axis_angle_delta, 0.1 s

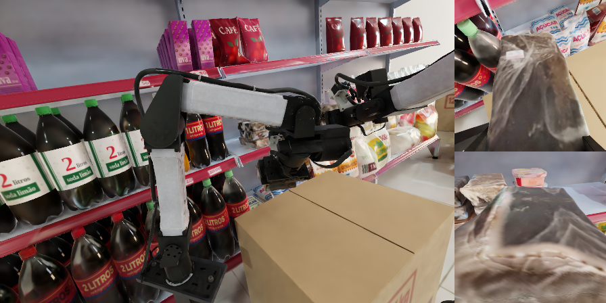R 495 -88 658, 79 53 -30, 56 -83 -1, 70. L 228 72 570, 62 34 -71, 42 -90 -7, 75. Camera -252 -8 827, 87 40 -30, 36 -92 -18

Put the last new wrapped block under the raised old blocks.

right gripper: 3.0
left position: 5.4 3.2 5.4; rotation: -0.12 -0.64 0.76 8.8; gripper: 3.3
